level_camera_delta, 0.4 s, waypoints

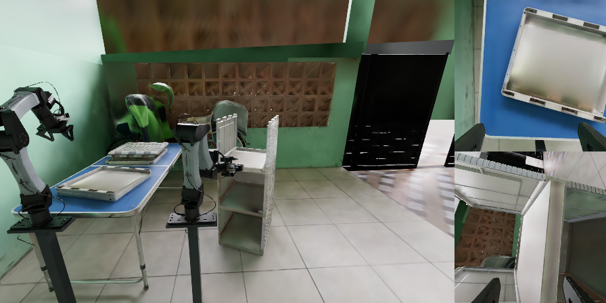R 51 404 1056, 75 13 65, 5 97 -25, 62. L -827 234 978, -1 89 45, 100 -1 4, 92. Camera 537, 0 29 96, 100 0 0

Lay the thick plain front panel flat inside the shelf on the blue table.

R521533498511498511501 L500500500
